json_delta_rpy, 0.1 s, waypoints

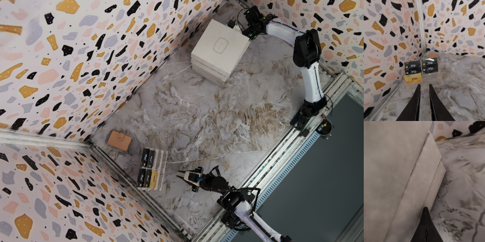R 532 -337 35, 41 73 -54, 45 -68 -58, 0. L 329 342 184, 90 38 -22, 37 -92 -8, 16. Camera 367 282 1164, 10 -13 -99, -79 -62 0

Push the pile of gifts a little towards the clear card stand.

{"right": {"position": {"x": -2.2, "y": 5.2, "z": 0.1}, "rotation": {"roll": 1.9, "pitch": 0.5, "yaw": 0.5}}, "left": {"position": {"x": 0.0, "y": 0.0, "z": 0.1}, "rotation": {"roll": 0.0, "pitch": 0.1, "yaw": -0.7}}}
